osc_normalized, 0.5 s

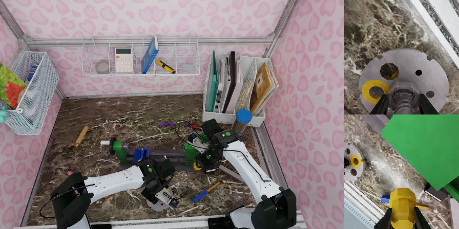R 225 -183 155, 2 29 -96, 61 -76 -22, 28. L 129 -1 51, -13 -15 -98, -76 66 0, 39. Camera -88 -45 979, 57 -3 -82, -5 -100 0

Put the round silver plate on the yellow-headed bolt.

[0.000, 0.000, 0.000, 0.000, 0.000, 0.000, 1.00, 0.002, 0.001, -0.086, 0.000, 0.000, 0.000, 1.00]
